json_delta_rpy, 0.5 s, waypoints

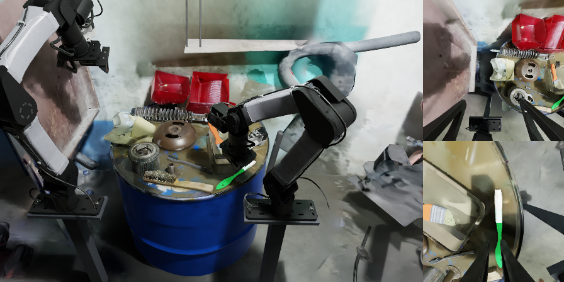R 159 -190 45, 26 -4 -96, -73 -66 -17, 20. L 273 257 319, 46 0 -89, 1 -100 0, 92. Camera -614 -133 790, 77 3 -64, 3 -100 0

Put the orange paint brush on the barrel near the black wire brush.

{"right": {"position": {"x": 7.0, "y": 1.6, "z": 21.9}, "rotation": {"roll": -1.8, "pitch": -1.2, "yaw": 20.6}, "grip": 0.33}, "left": {"position": {"x": 0.0, "y": 0.0, "z": 0.1}}}
